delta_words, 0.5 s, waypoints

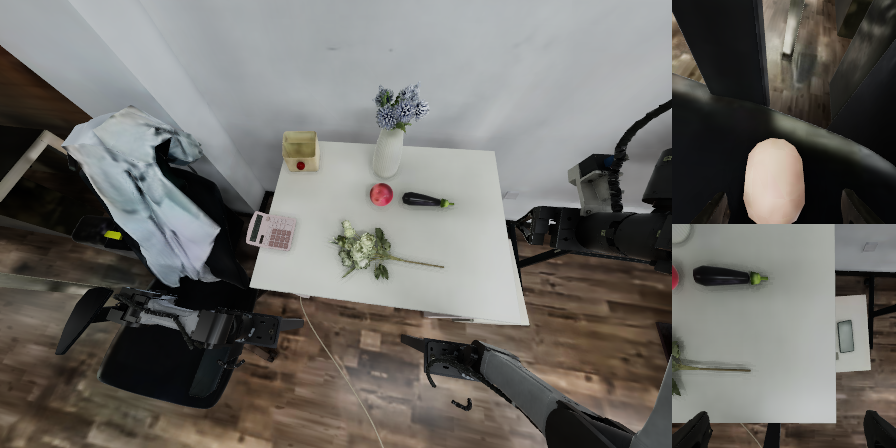R 369 423 161, 6 89 45, 99 0 -12, 93. L -899 1010 74, -86 50 7, 0 -13 99, 67. Camera 741, -6 92 39, 100 7 0

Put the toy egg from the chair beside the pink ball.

R up 2 near 2 tipaway 1 open 1 L left 12 down 19 near 4 tipright 1 close 1
